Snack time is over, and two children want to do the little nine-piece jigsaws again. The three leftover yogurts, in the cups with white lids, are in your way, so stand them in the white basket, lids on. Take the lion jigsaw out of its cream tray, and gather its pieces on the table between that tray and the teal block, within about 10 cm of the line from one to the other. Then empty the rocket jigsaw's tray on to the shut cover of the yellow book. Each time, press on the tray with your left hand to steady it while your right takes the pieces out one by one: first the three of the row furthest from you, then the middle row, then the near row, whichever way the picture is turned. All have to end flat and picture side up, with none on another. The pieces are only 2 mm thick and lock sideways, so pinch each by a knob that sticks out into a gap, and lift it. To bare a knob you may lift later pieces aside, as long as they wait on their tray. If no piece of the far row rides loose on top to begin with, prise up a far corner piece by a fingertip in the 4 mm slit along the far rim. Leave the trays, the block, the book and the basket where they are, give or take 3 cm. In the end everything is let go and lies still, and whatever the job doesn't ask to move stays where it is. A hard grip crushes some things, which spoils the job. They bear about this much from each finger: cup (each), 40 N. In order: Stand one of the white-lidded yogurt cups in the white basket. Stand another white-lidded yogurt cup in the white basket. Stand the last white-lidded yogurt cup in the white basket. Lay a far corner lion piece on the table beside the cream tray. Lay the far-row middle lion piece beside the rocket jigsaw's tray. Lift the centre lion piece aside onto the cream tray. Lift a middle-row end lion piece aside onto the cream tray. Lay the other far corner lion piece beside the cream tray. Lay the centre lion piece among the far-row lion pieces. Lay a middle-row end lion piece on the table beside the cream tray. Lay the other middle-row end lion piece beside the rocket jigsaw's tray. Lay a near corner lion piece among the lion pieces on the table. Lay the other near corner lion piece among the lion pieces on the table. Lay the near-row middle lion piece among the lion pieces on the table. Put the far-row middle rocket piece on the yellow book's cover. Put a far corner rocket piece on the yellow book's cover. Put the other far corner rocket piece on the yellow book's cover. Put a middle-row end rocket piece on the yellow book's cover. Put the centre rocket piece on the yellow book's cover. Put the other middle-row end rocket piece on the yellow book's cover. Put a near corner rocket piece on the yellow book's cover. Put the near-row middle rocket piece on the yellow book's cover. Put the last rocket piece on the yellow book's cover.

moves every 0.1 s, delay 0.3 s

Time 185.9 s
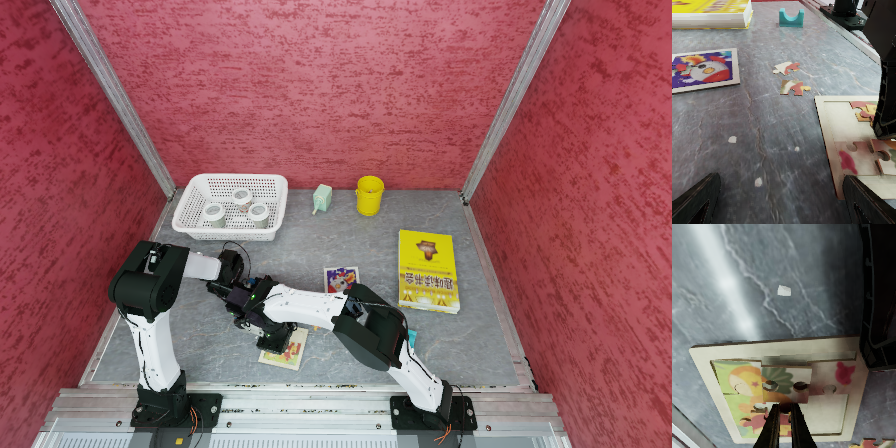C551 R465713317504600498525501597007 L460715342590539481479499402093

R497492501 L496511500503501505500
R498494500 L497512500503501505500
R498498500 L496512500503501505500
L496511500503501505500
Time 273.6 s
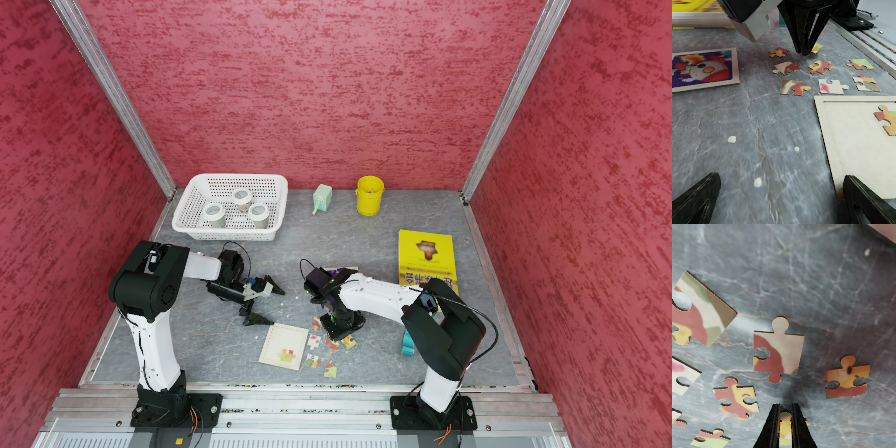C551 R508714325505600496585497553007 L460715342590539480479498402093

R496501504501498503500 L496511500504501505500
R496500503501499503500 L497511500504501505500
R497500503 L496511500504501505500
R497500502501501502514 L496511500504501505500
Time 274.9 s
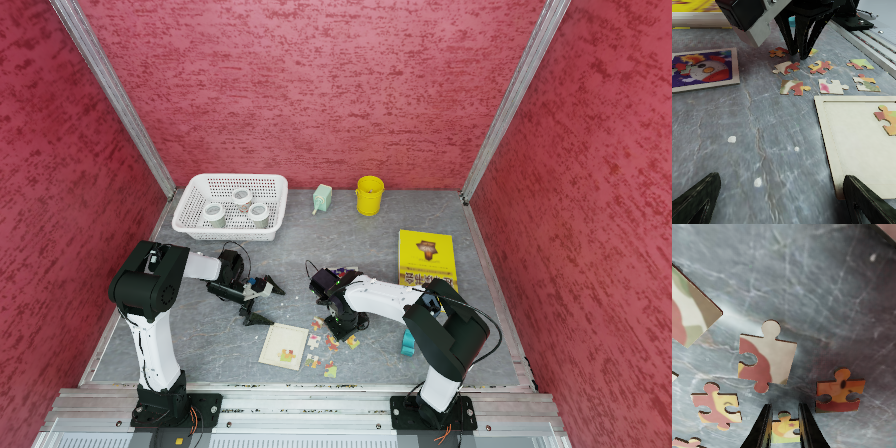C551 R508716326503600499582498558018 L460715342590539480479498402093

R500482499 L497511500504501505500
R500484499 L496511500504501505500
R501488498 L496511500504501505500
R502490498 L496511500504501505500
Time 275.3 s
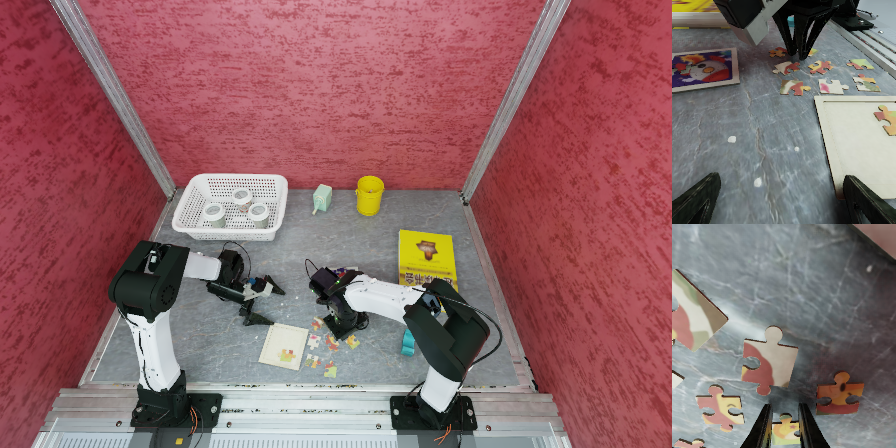C551 R507714327502600499582498558018 L460715342590539480479498402093

R501490498 L497511500504501505500
R501490498 L496511500504501505500
R500492499 L496511500504501505500
R500495499 L496511500504501505500
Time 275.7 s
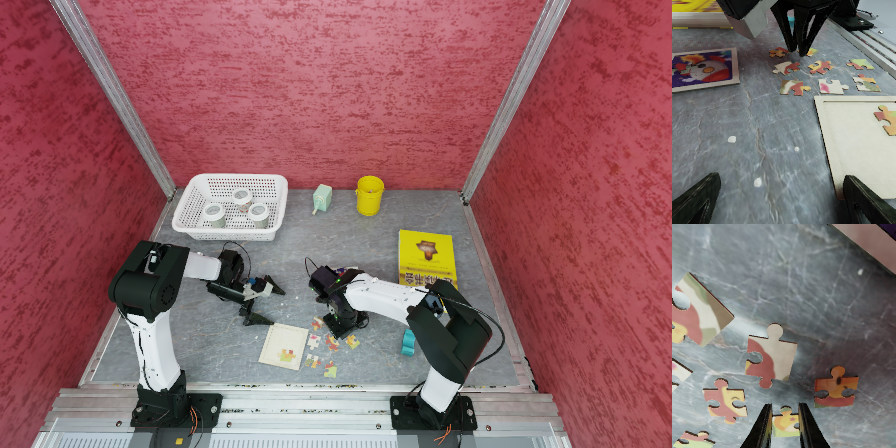C551 R507713327503600499582498558018 L460715342590539480479498402093

R500498499 L497511500504501505500
L497511500504501505500
L496511500504501505500
L496511500504501505500
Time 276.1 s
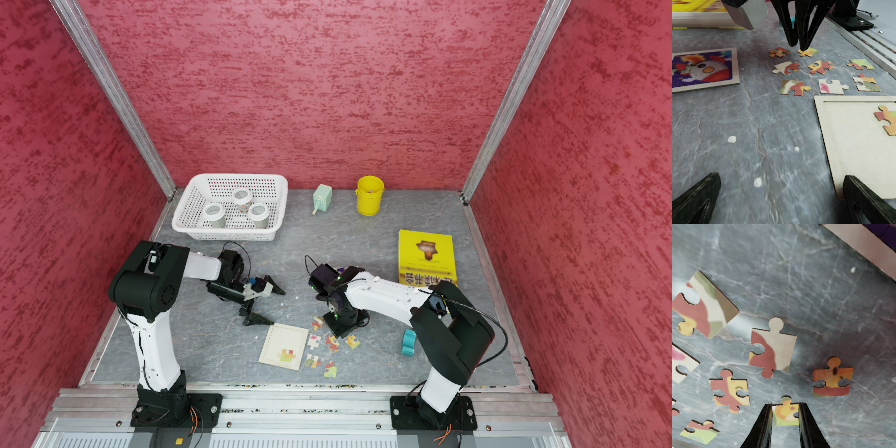C551 R507711326503600499582499558018 L460715342590539480479498402093

L496511500504501505500
R485497497501492501500 L497511500504501505500
R472494493501485501500 L496511500504501505500
R460496490500478501500 L496511500504501505500
R457502486499474499500 L496511500504501505500
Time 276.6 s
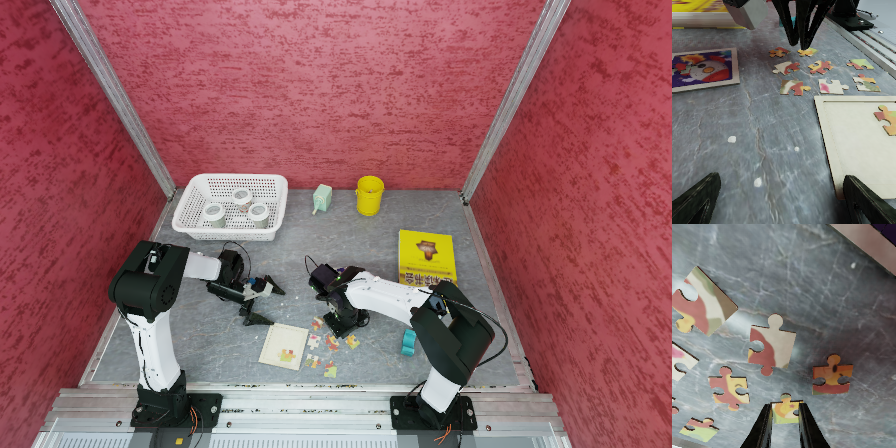C551 R507711326503600499582499558018 L460715342590539480479498402093

R474510488498481497500 L496511500504501505500
R476511487498480497500 L496511500504501505500
R472509487498478497500 L496511500504501505500
R475508490499481498500 L497511500504501505500
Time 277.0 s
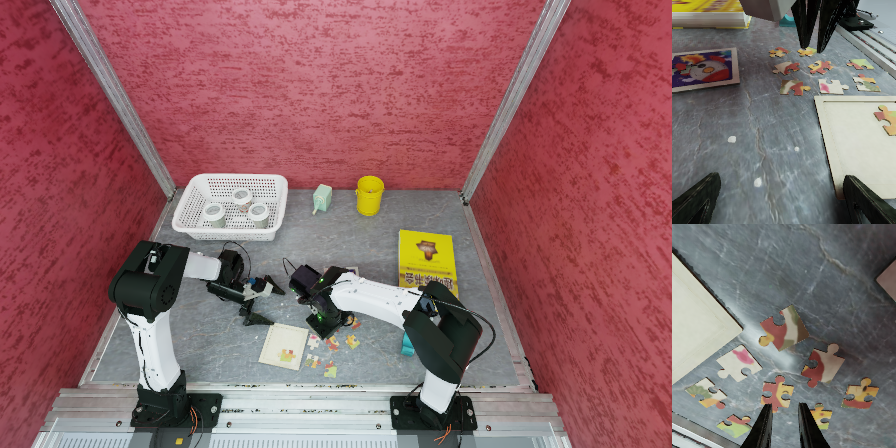C551 R493707324499600501568500573018 L460715342590539480479498402093

R471509488499479498500 L497511500504501505500
R471510487499478497500 L496511500504501505500
R475510489499481497500 L496511500504501505500
R472511487499479497500 L496511500504501505500
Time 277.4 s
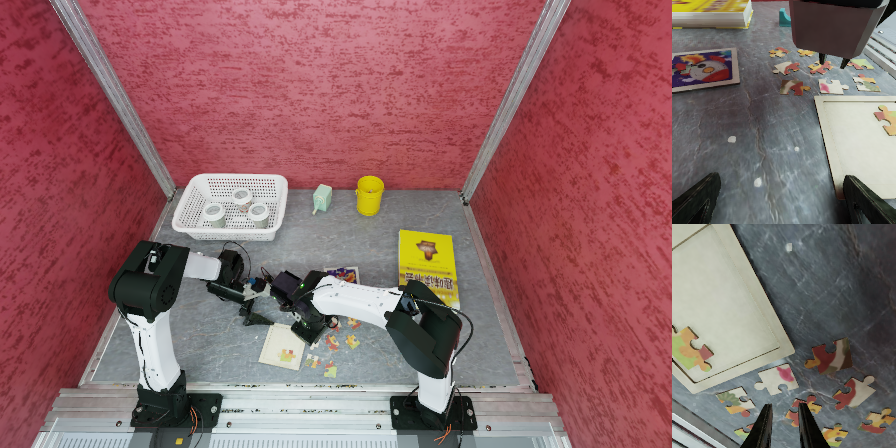C551 R485707322498600501555500584018 L460715342590539480479498402093

R473511487498478497500 L496511500504501505500
R476510490499481497500 L496511500504501505500
R477511488499481497500 L496511500504501505500
R482511488498483496500 L497511500504501505500
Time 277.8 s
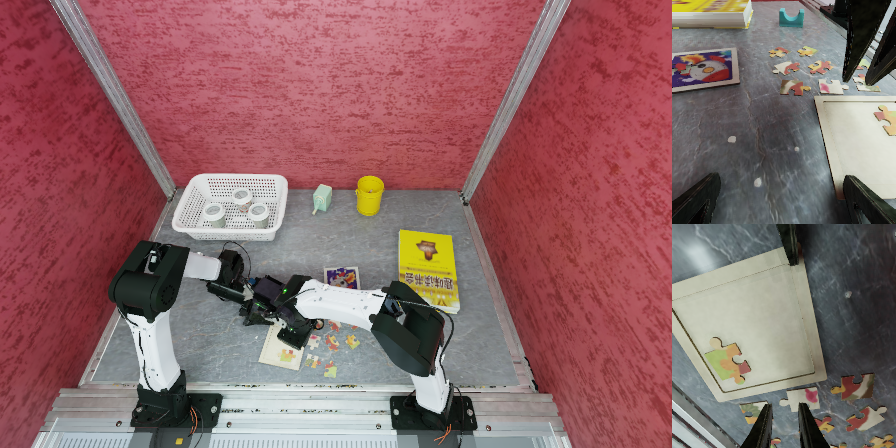C551 R475707319498600501538500592018 L460715342590539480479498402093

R481512489498483496500 L497511500504501505500
R484513489498485496500 L496511500504501505500
R492513490498489496500 L496511500504501505500
R495515489498491496500 L496511500504501505500
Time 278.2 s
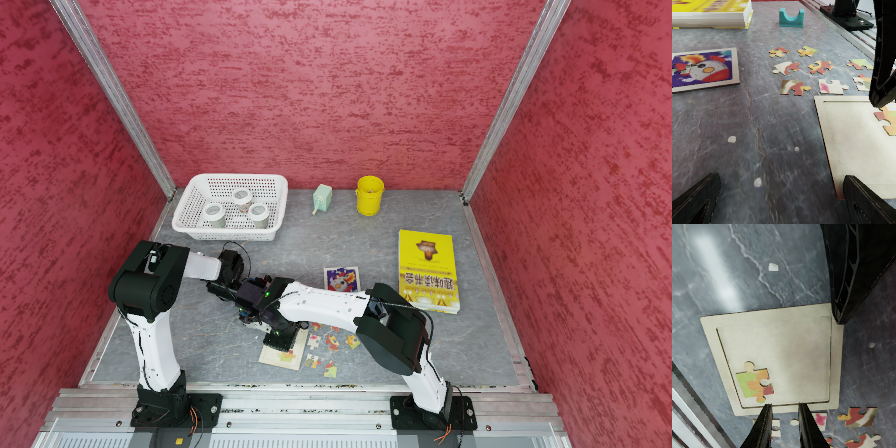C551 R467707318497600501523499597018 L460715342590539480479498402093

R496516489498492496500 L497511500504501505500
R494518489498492496500 L496511500504501505500
R494518489498493497500 L496511500504501505500
R494518489499493497500 L496511500504501505500
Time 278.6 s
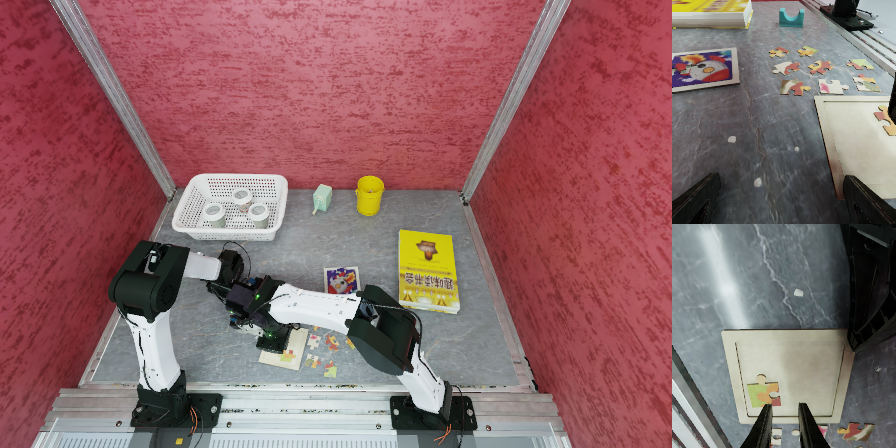C551 R464707316497600501516499599018 L460715342590539480479498402093

R494517490499494497500 L496511500504501505500
R493517491499494498500 L497511500504501505500
R495516493499495498500 L497511500504501505500
R497514495499496498500 L496511500504501505500
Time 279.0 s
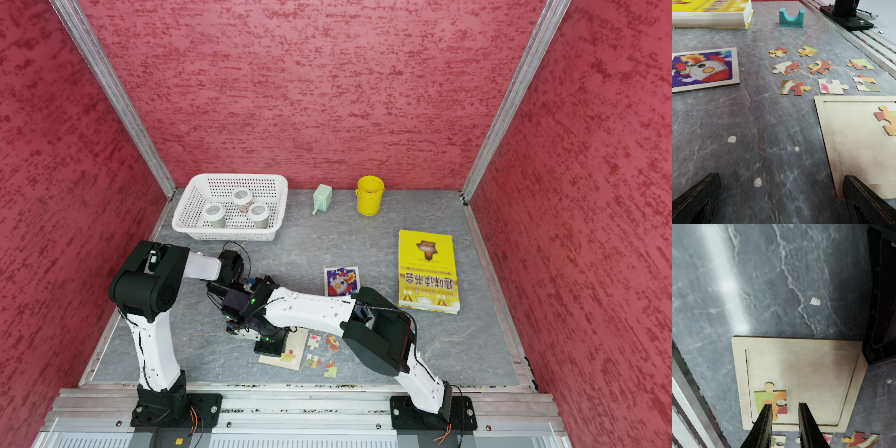C551 R462709314498600500512500599018 L460715342590539480479498402093

R497514496499497498500 L496511500504501505500
R497513496499497498500 L496511500504501505500
R497513496499497498500 L497511500504501505500
R498512496499497498500 L496511500504501505500
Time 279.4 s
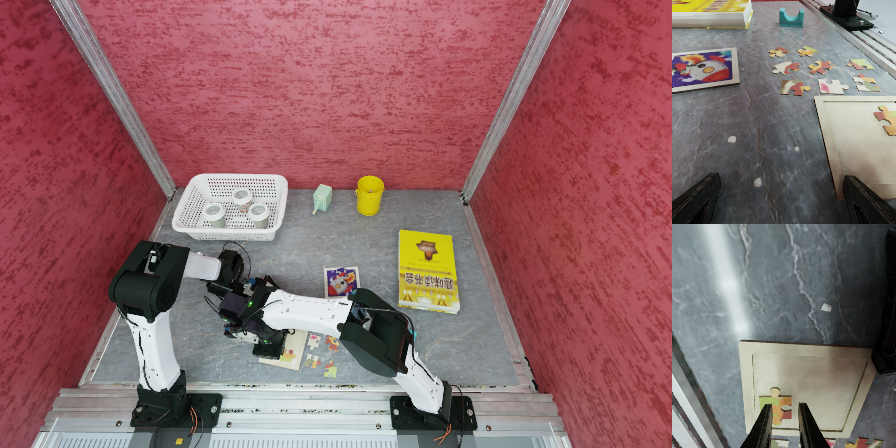C551 R462709314498600500510500599018 L460715342590539480479498402093

R499507497 L496511500504501505500
R499502499 L496511500504501505500
L496511500504501505500
L496511500504501505500
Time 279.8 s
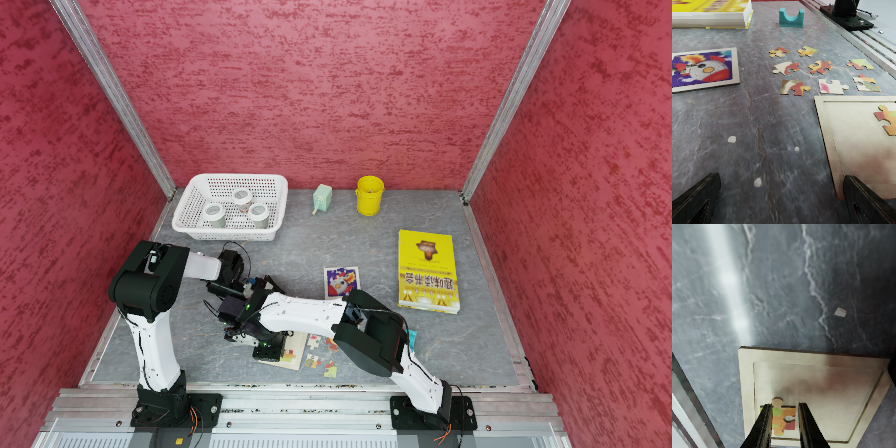C551 R462713313501600499508501600018 L460715342590539480479498402093

L496511500504501505500
L497511500504501505500
L497511500504501505500
R502500498 L496511500504501505500
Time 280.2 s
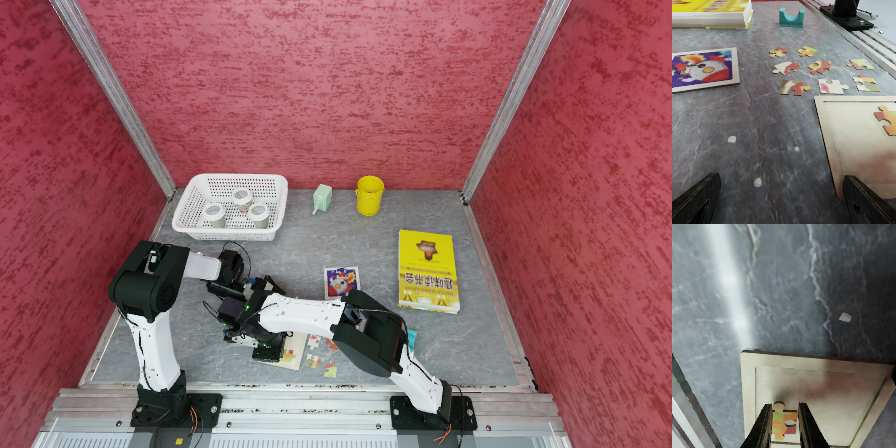C551 R461713312500600499507501600018 L460715342590539480479498402093

R503500496 L496511500504501505500
R503500497 L496511500504501505500
R504500497 L496511500504501505500
R504500497 L496511500504501505500
R505500497 L496511500504501505500
R505500497 L497511500504501505500
R505499497 L497511500504501505500
R503498498 L496511500504501505500
R501496499 L496511500504501505500
R501496500 L496511500504501505500
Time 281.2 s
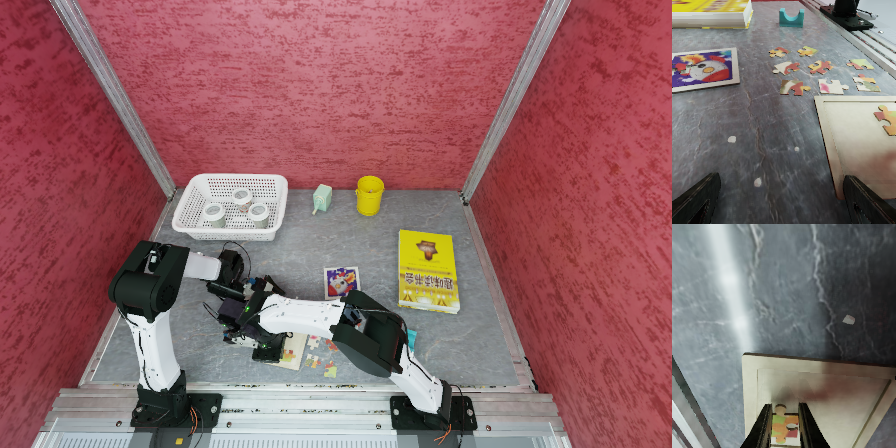C551 R461714312501600499507501600018 L460715342590539480479498402093

R500495500 L497511500504501505500
R500495500 L496511500504501505500
R499496501 L496511500504501505500
R499498500 L496511500504501505500
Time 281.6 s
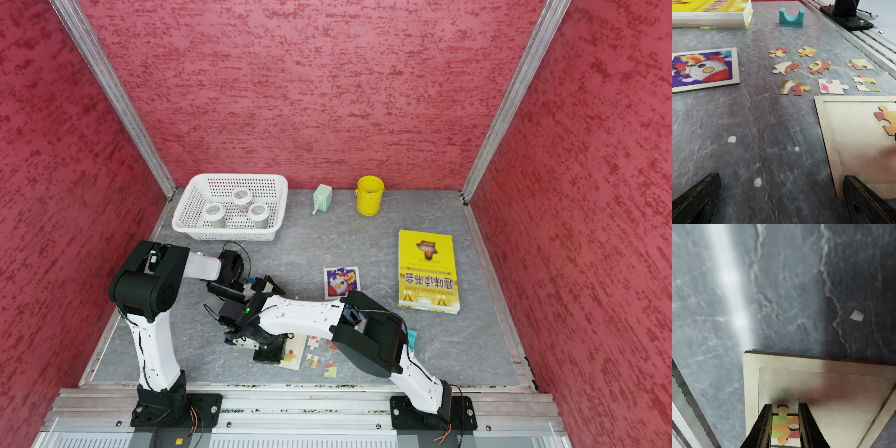C551 R462714312501600499507501600018 L460715342590539480479498402093

L497511500504501505500
L496511500504501505500
L496511500504501505500
R501504499500501499500 L496511500504501505500
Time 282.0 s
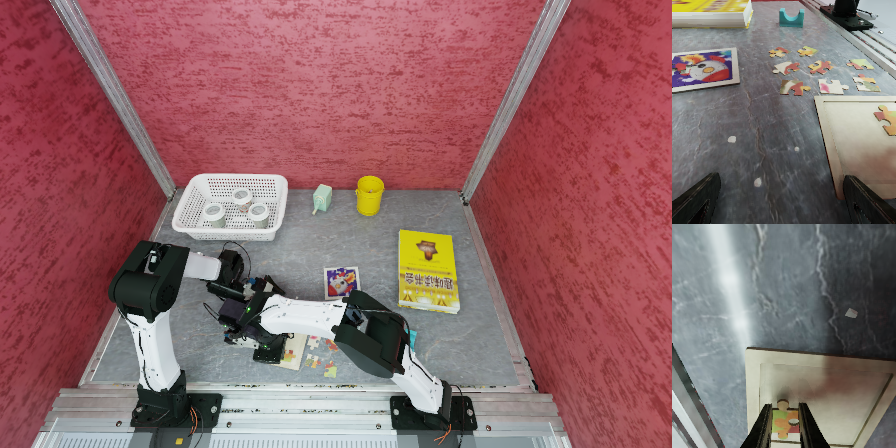C551 R462713312500600499507501600018 L460715342590539480479498402093

R501508498499502498500 L497511500504501505500
R502511498499502497500 L496511500504501505500
R503513498499501497500 L496511500504501505500
R503514499499501496500 L496511500504501505500
R503514499499500496500 L496511500504501505500
R503514499499500496500 L496511500504501505500
R503514499499500497500 L497511500504501505500
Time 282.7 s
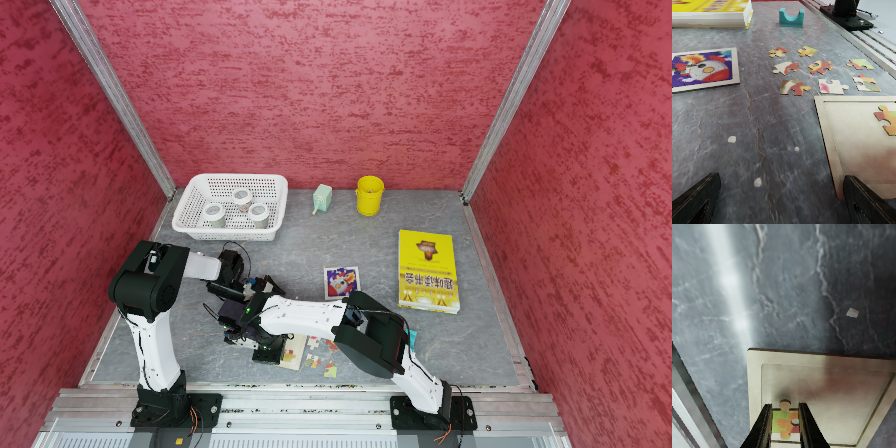C551 R462713311500600499509501600018 L460715342590539480479498402093

R503513499499500497500 L497511500504501505500
R503514499499500496500 L496511500504501505500
R503513499499500496495 L496511500504501505500
R502510500499500497495 L496511500504501505500
R501504500500500499492 L496511500504501505500
R501503502500500499493 L496511500504501505500
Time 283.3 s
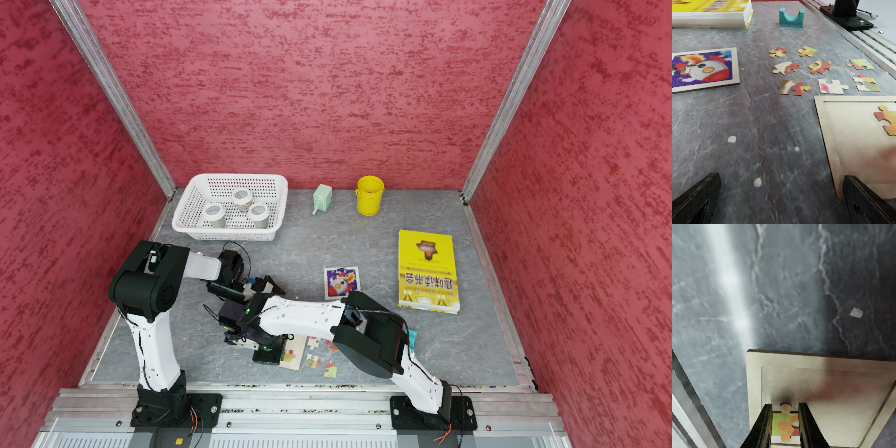C551 R462715311502600498509501600016 L460715342590539480479498402093

R501503502501500499495 L496511500504501505500
R501503503501500499495 L497511500504501505500
R501502503501500499495 L497511500504501505500
R501502503501500500495 L496511500504501505500
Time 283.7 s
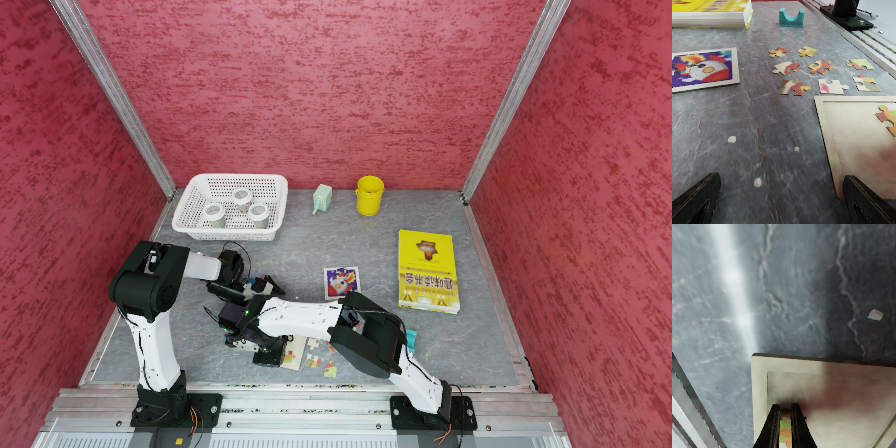C551 R462715310502600497509503600007 L460715342590539480479498402093

R500499503501500500505 L496511500504501505500
R500495503 L496511500504501505500
R501488503 L497511500504501505500
R500481503 L496511500504501505500
R499481502 L496511500504501505500
R499482501 L496511500504501505500
R500484500 L496511500504501505500
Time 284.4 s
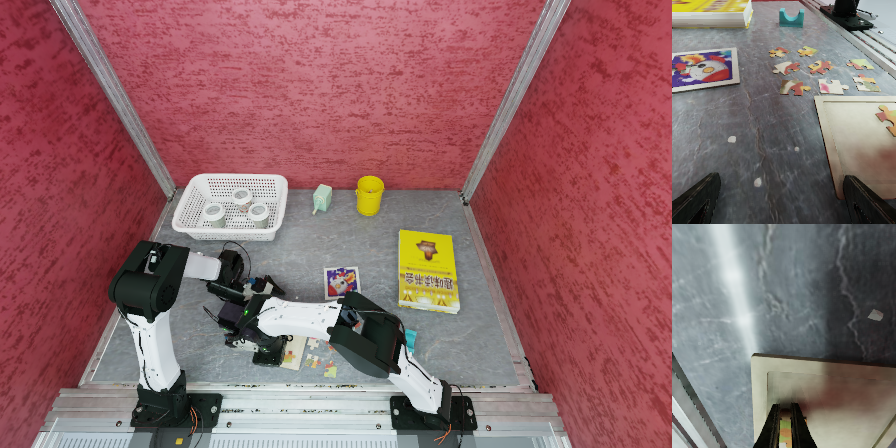C551 R462715310503600497509502600007 L460715342590539480479498402093

R500486500 L496511500504501505500
R500486499 L497511500504501505500
R499486499 L497511500504501505500
R498487499 L496511500504501505500
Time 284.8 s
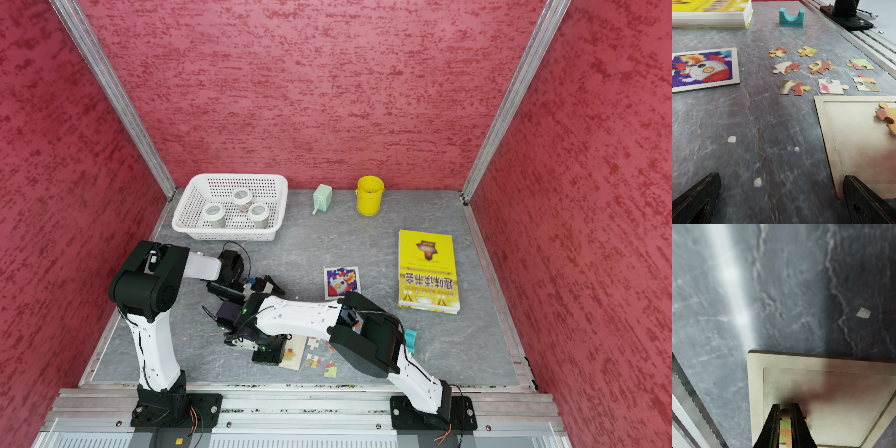C551 R462714311504600498509501600007 L460715342590539480479498402093

R498488500 L496511500504501505500
R498489500 L496511500504501505500
R498490500 L496511500504501505500
R498491500 L496511500504501505500
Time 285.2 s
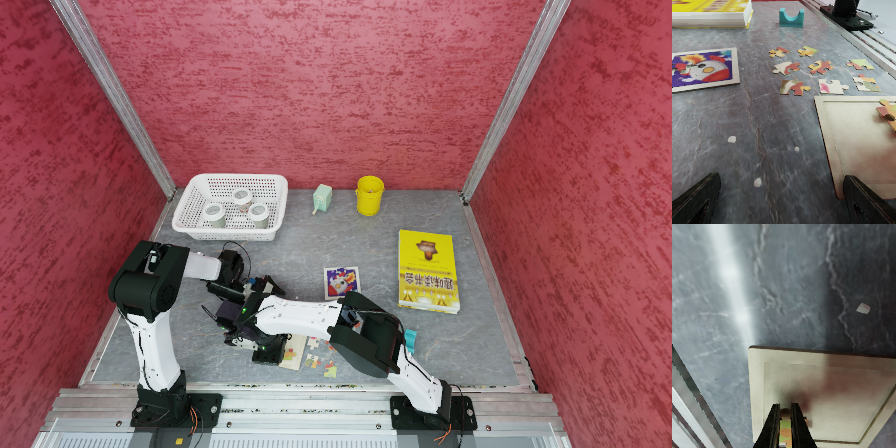C551 R462713311505600498509502600007 L460715342590539480479498402093

R498493500 L496511500504501505500
R498496500 L497511500504501505500
L497511500504501505500
L496511500504501505500
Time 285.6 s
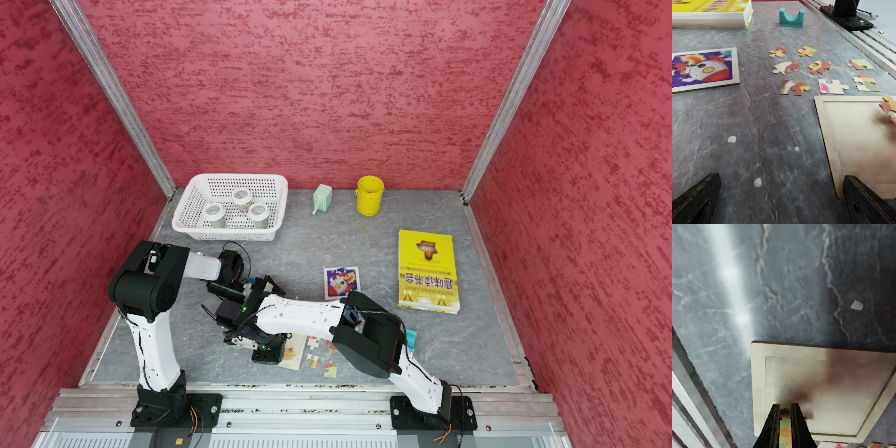C551 R462711311503600499509501600007 L460715342590539480479498402093

L496511500504501505500
L496511500504501505500
L496511500504501505500
L496511500504501505500
L496511500504501505500
L497511500504501505500
L497511500504501505500
L496511500504501505500
R515501500500501500500 L496511500504501505500
R530502500500502500500 L496511500504501505500
R540501499501503499500 L496511500504501505500
R543497501501503501500 L496511500504501505500
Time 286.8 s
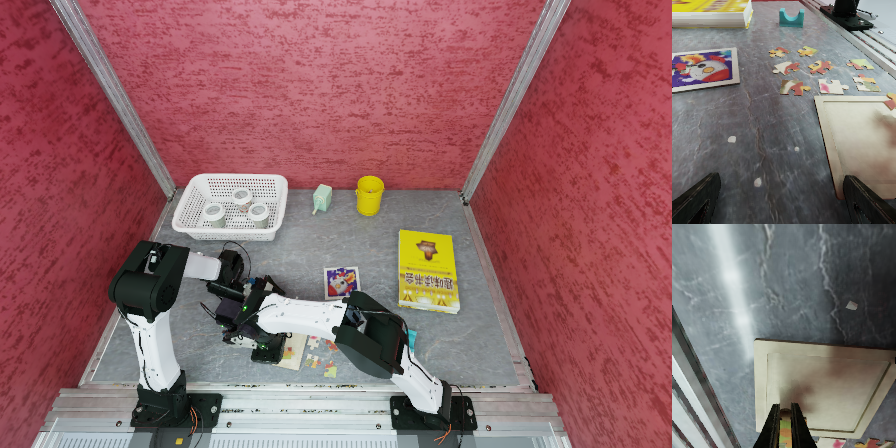C551 R462711311502600498508501600007 L460715342590539480479498402093

R540497503502503502500 L496511500504501505500
R540500503502503502500 L497511500504501505500
R541501503502503501500 L497511500504501505500
R542502503502503501500 L497511500504501505500
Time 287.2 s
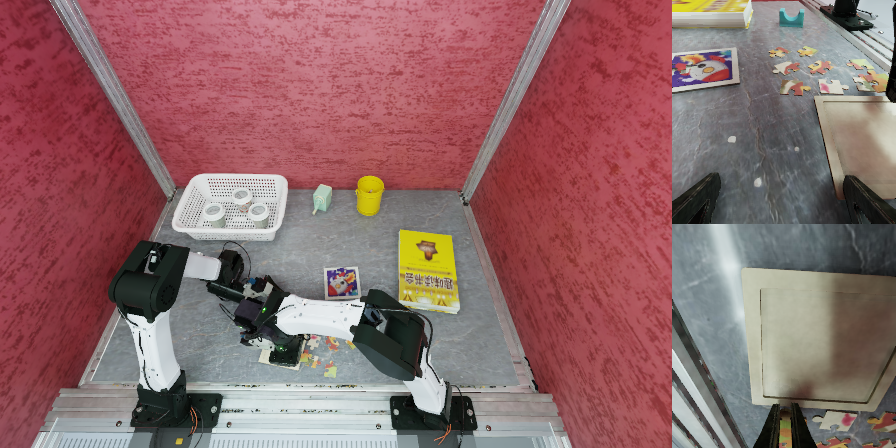C551 R476710310504600498511502599007 L460715342590539480479498402093

R541502502502502501500 L496511500504501505500
R542505502502502501500 L496511500504501505500
R542509502502502500500 L496511500504501505500
R540512502 L496511500504501505500
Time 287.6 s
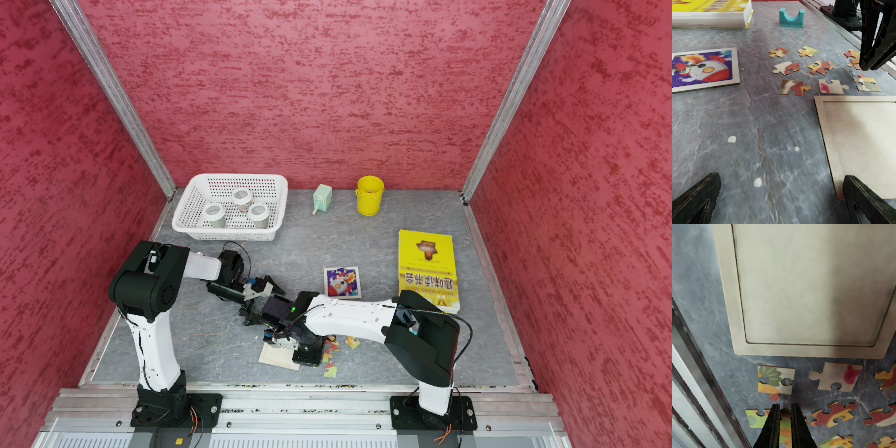C551 R490709310503600498515502599007 L460715342590539480479498402093

R527516502502501500500 L501501500503501498500
R515519502 L505491500502500492500
R507516502 L505491500502500492500
R504511503 L507484500501500487500
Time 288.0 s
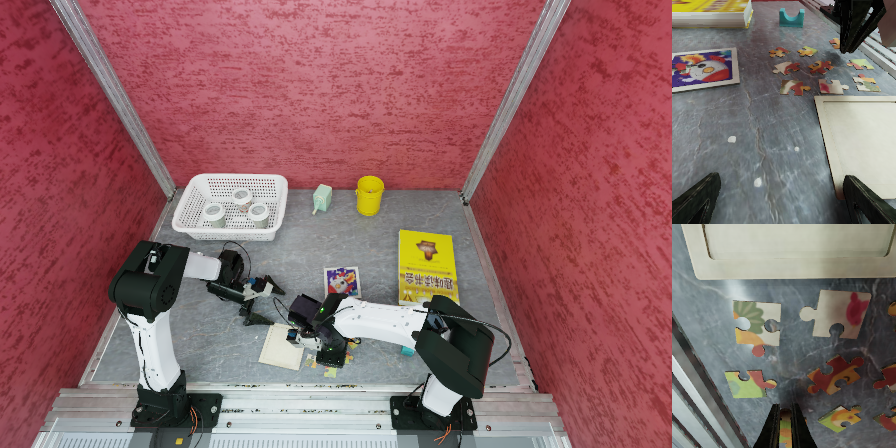C551 R503711309503600498517502598007 L460715342590539480479498402093

R503507504 L508478500500500484500
R505507502 L509474500499499482500
R507506501 L509472501499499482500
R508506501501501497500 L508473501499499484500
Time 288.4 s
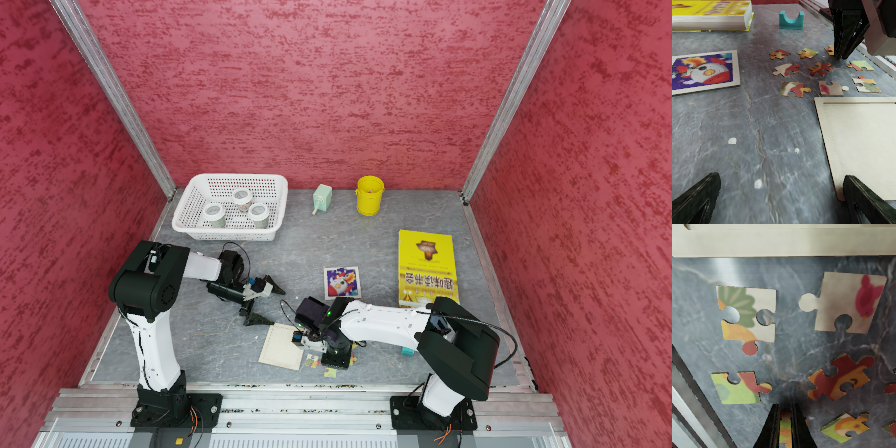C551 R502714310500600499517501599007 L461715342591537481479500402093

R507505500 L507474500497499485500
R504504500500501498514 L507475499496499486500
R503503500500501499511 L507475499496499486500
R501502500500501499507 L506475499496499486500
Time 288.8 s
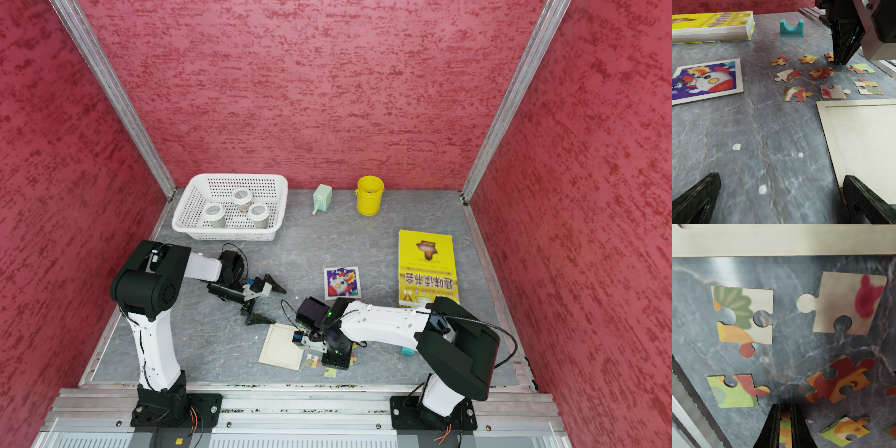C551 R503715310501600499517500599007 L461714343592534481479504402093

R501502500 L506475499496499486500
L506477499496499487500
L505480499496499489500
R500498500 L504483499497499491500
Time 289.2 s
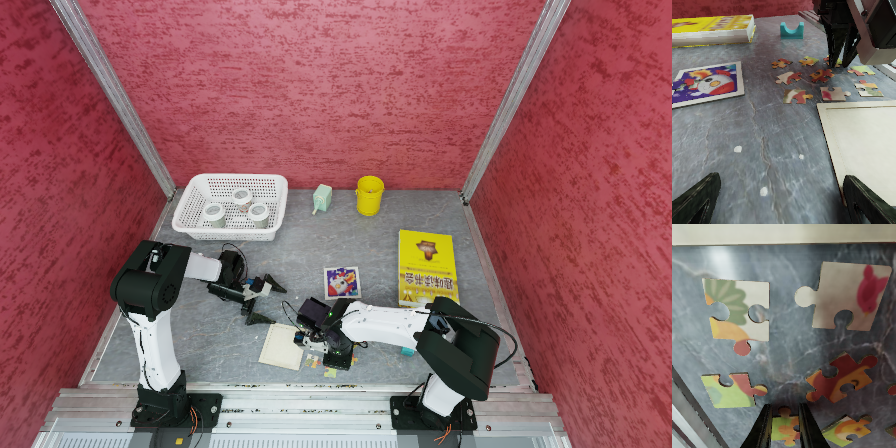C551 R504715310501600500517500599019 L462713343593532481479504402093

R500494500 L503486499497499493500
R500491500 L502489499498499495500
R500488500 L501493499499500497500
R498485501 L500495500
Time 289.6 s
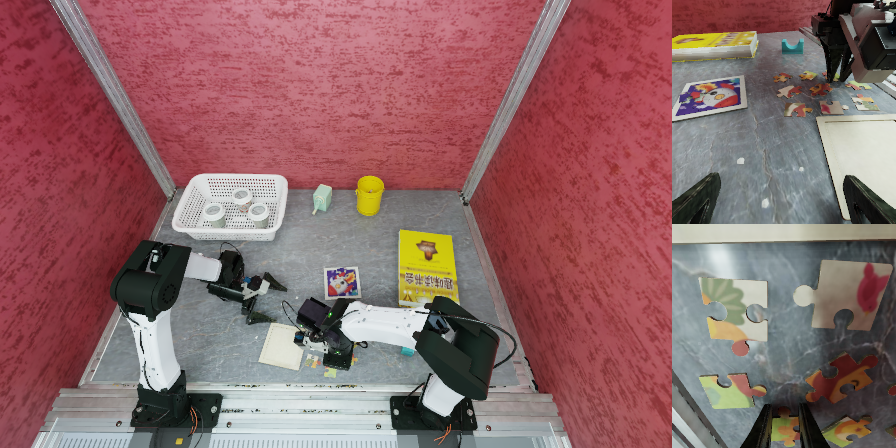C551 R504715310502600500517500598019 L463710343595525481480503402093

R497483501 L500497501
R497485501 L500498502
R498487501 L500499503
R497488501 L500499503
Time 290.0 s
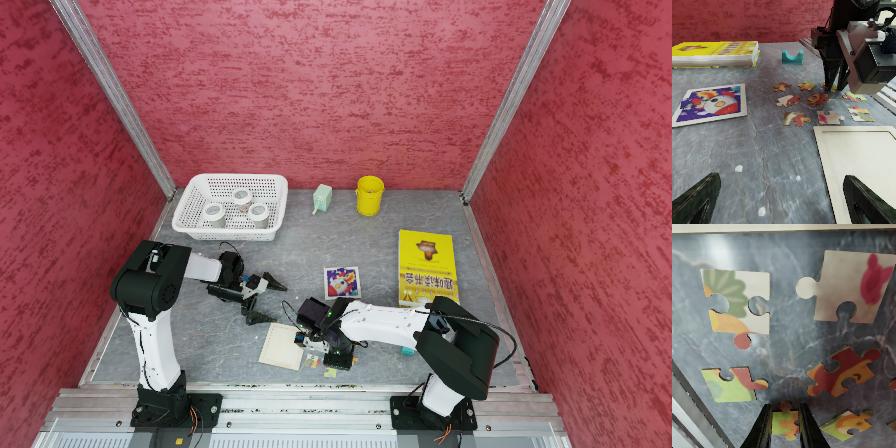C551 R504714310503600499517501598019 L463708342596521481481500402093

R496489502 L500499503
R496489502 L500499502
R496489502
R496490502
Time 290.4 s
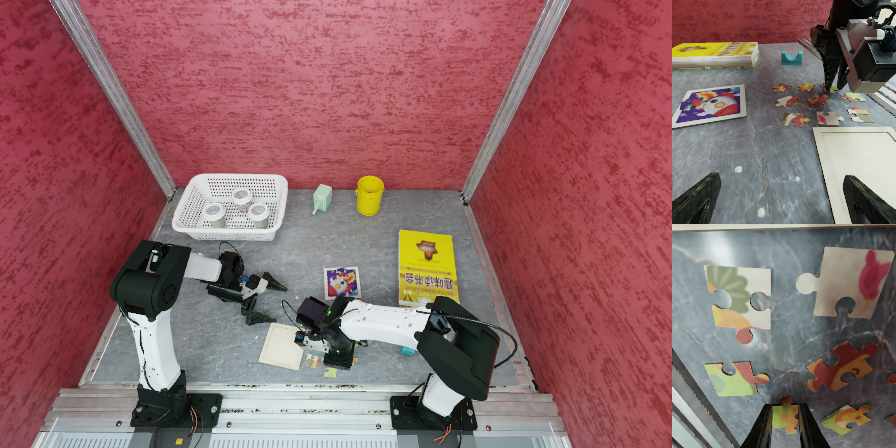C551 R505714309504600498517501598019 L463708342596521481480502402093

R498494501
hold
hold
hold
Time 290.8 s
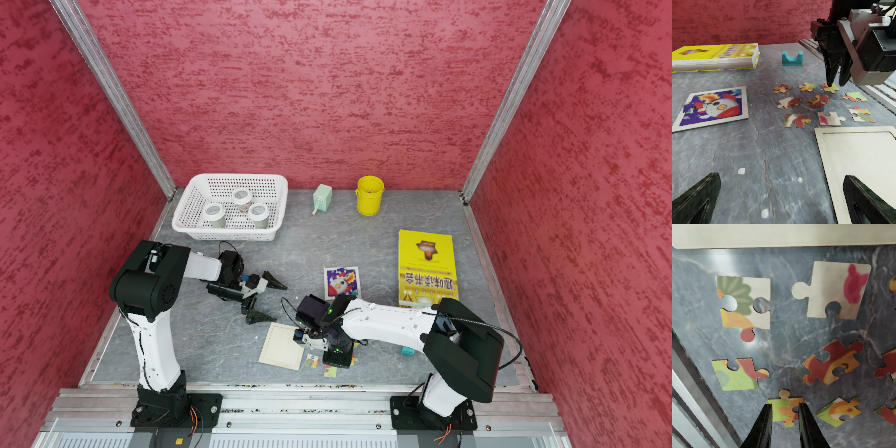C551 R503711310502600500517500598019 L463708343596521481480503402093

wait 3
R505487504 L512498501499494500500
R511474508 L523495501498488500500
R514465511 L530492502498484499500
R516472521500503500500 L536487514500480497500
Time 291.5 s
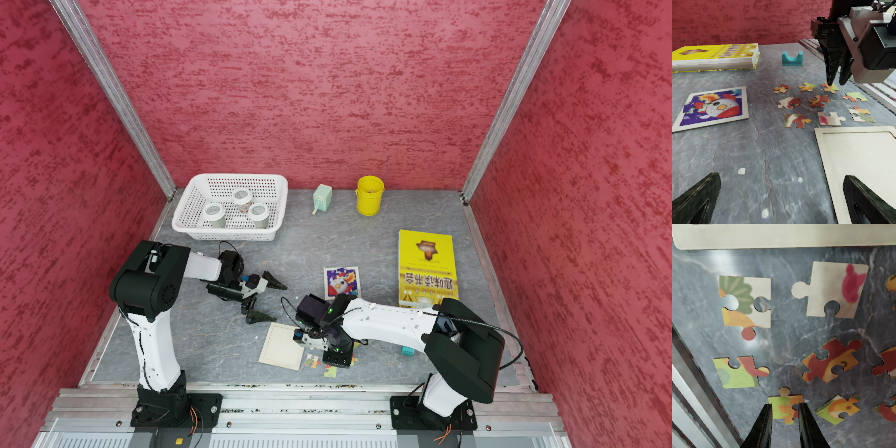C551 R504711310502600499518500598019 L463708343596521482481503402093

R519484528499505498500 L540484519500476496500
R520495533498507497500 L542480518500473495500
R518499536497506497500 L546475517501471494500
R515502538497506497500 L547472517501469492500
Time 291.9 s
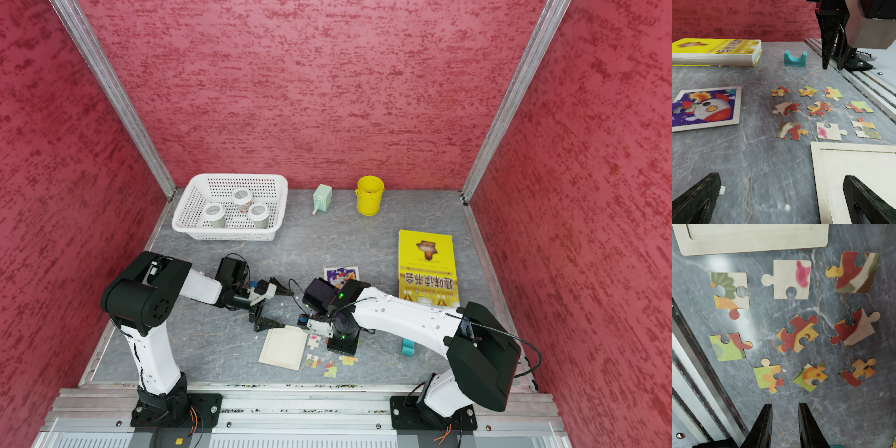C551 R508700317499600501525499597019 L470709339597524489489498401093

R514503538497506498500 L542471519501469491500
R513503538498506498500 L534473524500468491500
R513503539498506499500 L529478524499469492500
R513504539498506499500 L525483522499470493500
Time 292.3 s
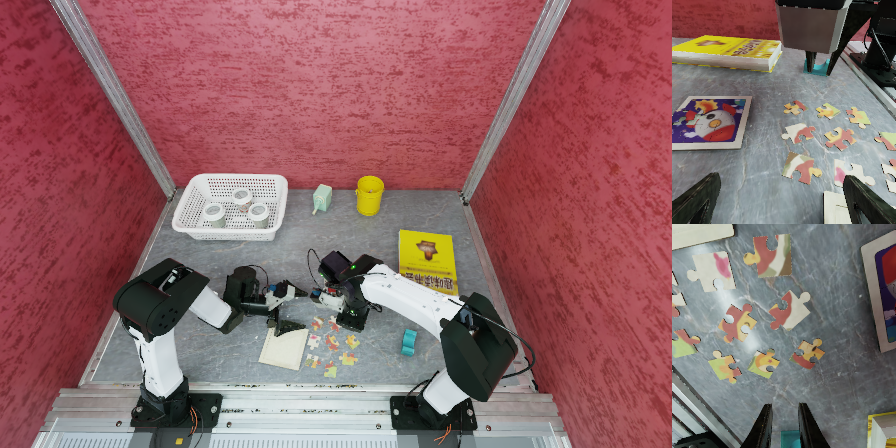C551 R513699331501600501536499593019 L485705338597524505506497400093

R513504539498506499500 L524485519499472494500
R513504539497506498500 L525485519500472494500
R512504538497506498500 L524483521500472493500
R513505538497507499500 L517492520499476496500
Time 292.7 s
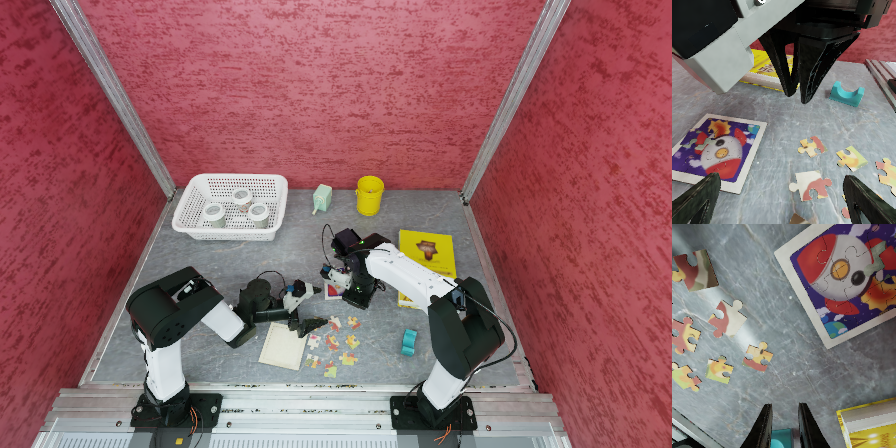C551 R518698345501600501546499589019 L496702339594523526528495404093

R515506536497507499500 L508503518497479500500
R514506534497507499500 L502513515495483504500
R509507523497504499500 L498514513495486504500
R507507518496503499500 L496515510496490504500
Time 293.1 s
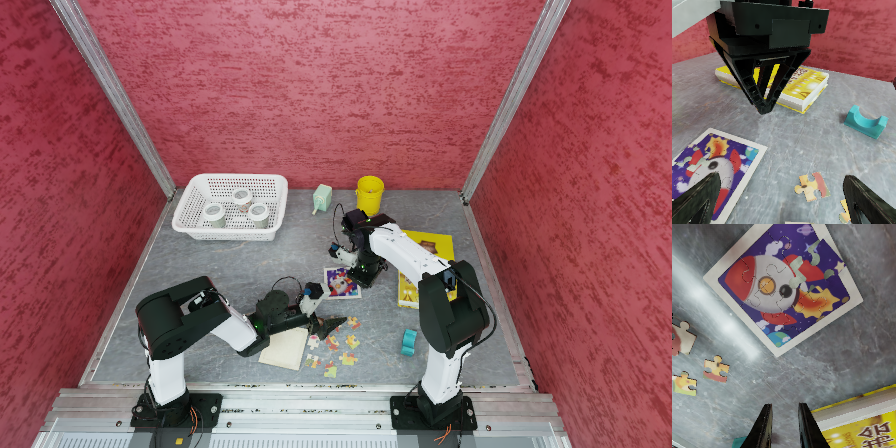C551 R522697359501600502555498583019 L505699340589521541543495410093

R506508515496503499500 L495514507497493503500
R507508517496503499500 L496512506497495502500
R507509514496503499500 L497510505497496501500
R505509510496503499500 L497509505498496501500
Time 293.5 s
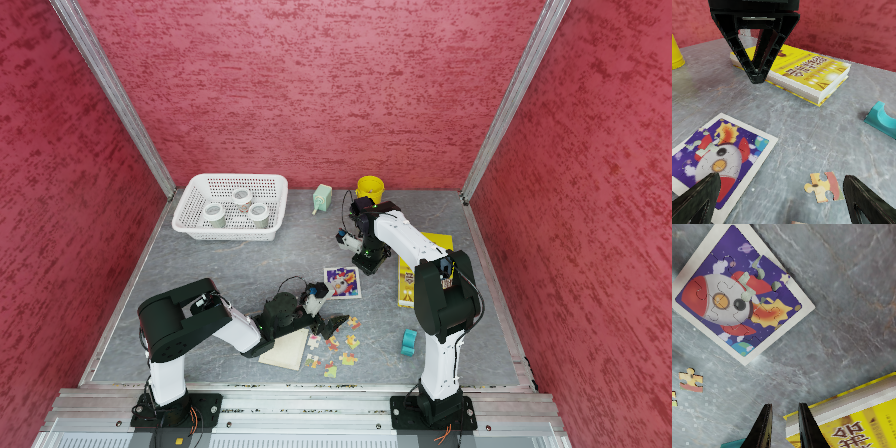C551 R524696367501600502560498580019 L504704342583529547551494414093

R504509508496502499500 L498507505499496500500
R503509507496502499500 L499506505499496500500
R504509507496502499500 L499505505499496500500
R504510507496502499500 L499505505499497500500
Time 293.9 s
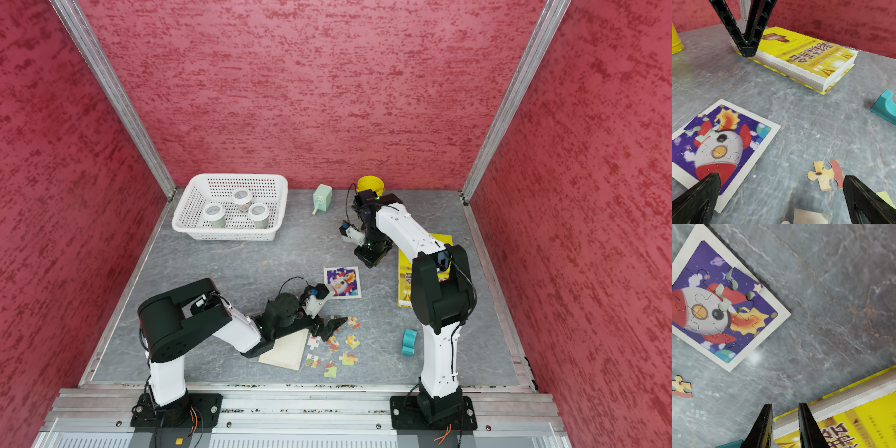C551 R526696372501600502563498578019 L503707342581534547552494415093

R504510507497502499500 L499504505500497499500
R503510504497502499500 L500502505500497498500
R501511501497501499500 L501500505501497497500
R501511500497500499500 L501500505501497497500
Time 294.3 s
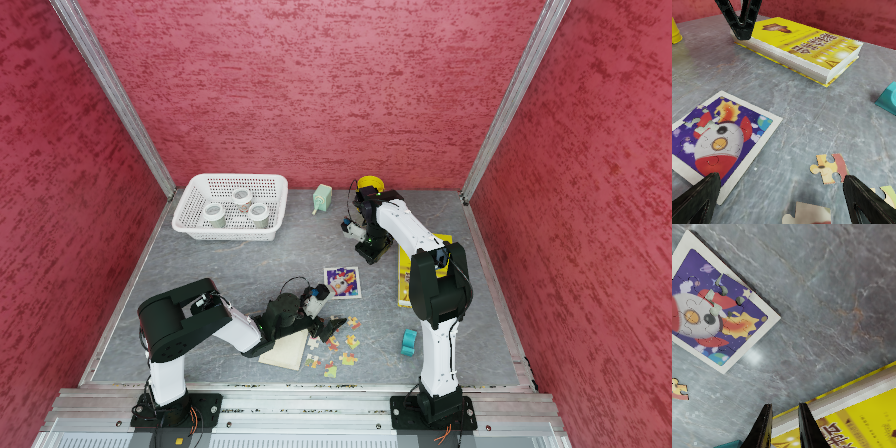C551 R527696374501600501564498576019 L502709342580537547553493415093

R501511501497500499500 L500500505501497497500
R500511501497500499500 L501499505501497497500
R500511501497500499500 L501497505501497497500
R500509500497500500500 L502493505502498496500
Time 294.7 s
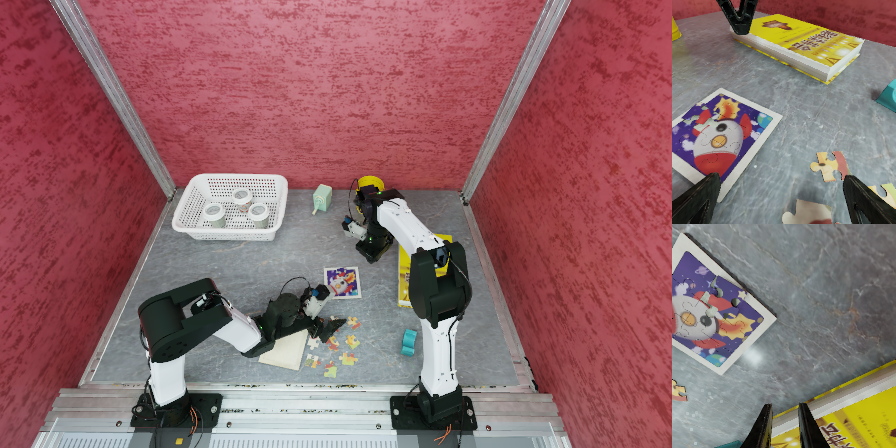C551 R527696375501600501565498576019 L502710342580538547553493415093

R501505500 L502492504502499497500
L502494502
L501497501
hold
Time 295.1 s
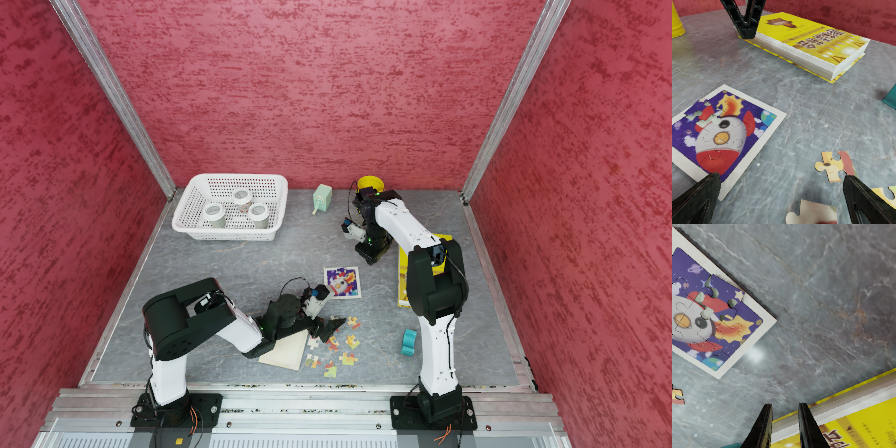C551 R528699375502600499565500576019 L502709343579536549554493416093

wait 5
R490500498500507501500 L499506498
R482500496500515501500 L499511497498500502500
R476501495500522501500 L499514497498500503500
R472504493500525501500 L498515497498500503500
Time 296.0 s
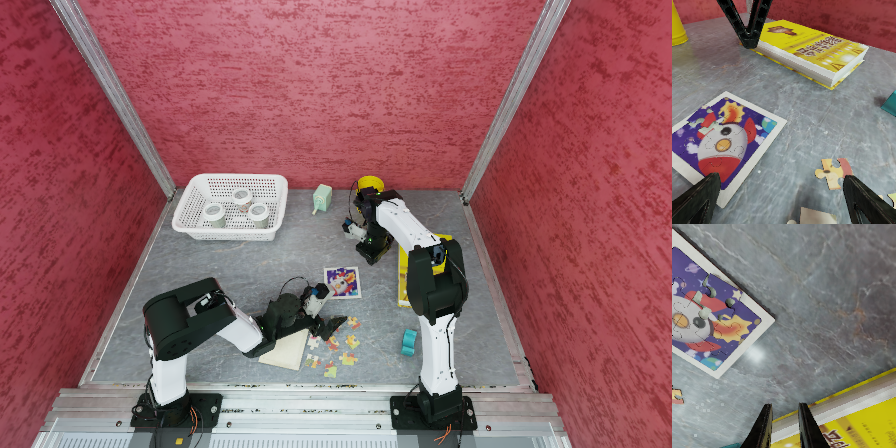C551 R528699375502600498566500575019 L503709343580535549555493417093

R469512492500527501500 L498513497498500503500
R469518493500528502500 L498512498498500503500
R472524495501527502500 L498511498498500503500
R476528495500524501500 L497511498498500503500
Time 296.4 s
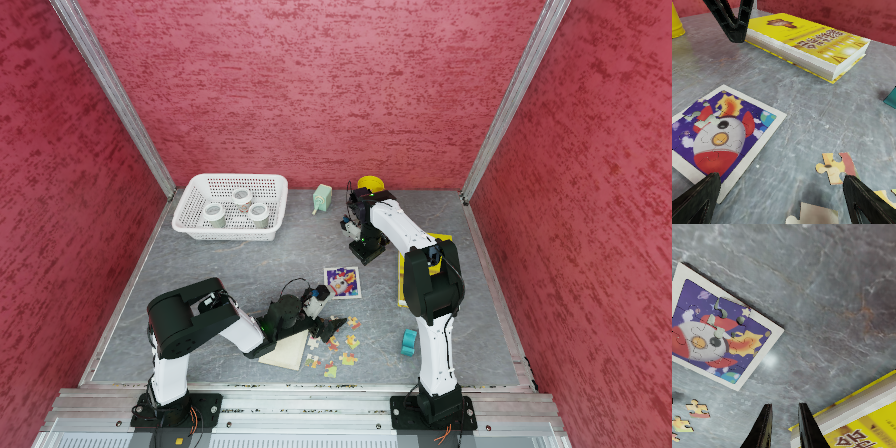C551 R521699373501600498580500560019 L502712343579538548555493417093

R481527496500520501500 L497512497498500503500
R484522498501516501500 L497511497498500503500
R487518498501512500500 L496512497497500504500
R488515498502508500500 L496513497497500504500
